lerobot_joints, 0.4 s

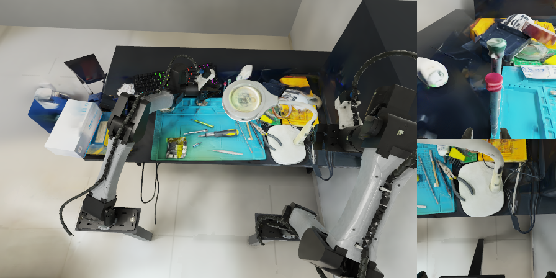R joints -22 63 91 -92 -9 -19, 190 -358 299, 46 -1 -89, -2 -100 0, 93. L joints -23 148 107 20 52 18, 536 -54 69, 22 -95 -22, -97 -23 -1, 23. Camera -118 -35 849, 47 1 -88, 4 -100 1
{"right_j1.pos": -22.2, "right_j2.pos": 63.1, "right_j3.pos": 90.9, "right_j4.pos": -91.9, "right_j5.pos": -9.3, "right_j6.pos": -18.9, "right_grip.pos": 100, "left_j1.pos": -22.6, "left_j2.pos": 148.2, "left_j3.pos": 107.4, "left_j4.pos": 19.6, "left_j5.pos": 52.4, "left_j6.pos": 18.1, "left_grip.pos": 25}

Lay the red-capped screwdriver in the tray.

{"right_j1.pos": -22.2, "right_j2.pos": 63.1, "right_j3.pos": 90.9, "right_j4.pos": -91.9, "right_j5.pos": -9.3, "right_j6.pos": -18.9, "right_grip.pos": 100, "left_j1.pos": -24.5, "left_j2.pos": 151.7, "left_j3.pos": 111.1, "left_j4.pos": 18.9, "left_j5.pos": 50.5, "left_j6.pos": 17.4, "left_grip.pos": 23}
